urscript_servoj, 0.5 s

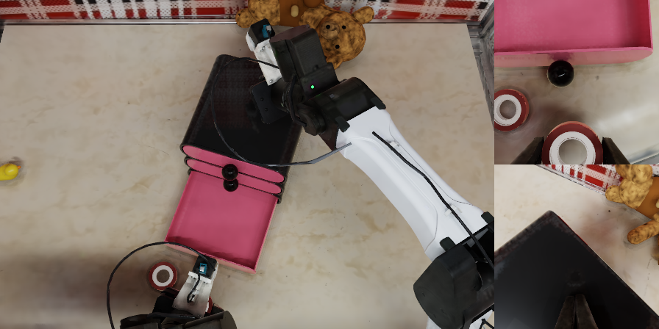R joints 30 114 105 -37 0 0, 474 -33 197, 59 33 -74, 49 -87 0, 0. L joints -76 71 37 -38 -24 -50, 124 88 57, 45 -17 -88, -38 -93 -2, 51. Camera 52 12 885, 37 -2 -93, -2 -100 1
servoj([0.5285, 1.9884, 1.8260, -0.6503, 0.0010, 0.0035]) # right
rq_move(255) # right
servoj([-1.3254, 1.2469, 0.6382, -0.6611, -0.4179, -0.8724]) # left
rq_move(104) # left

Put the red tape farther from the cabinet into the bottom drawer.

servoj([0.5263, 2.0094, 1.8277, -0.6775, -0.0046, 0.0077]) # right
servoj([-0.9547, 1.5546, 0.9920, -0.4721, -0.1832, -0.3183]) # left
rq_move(135) # left
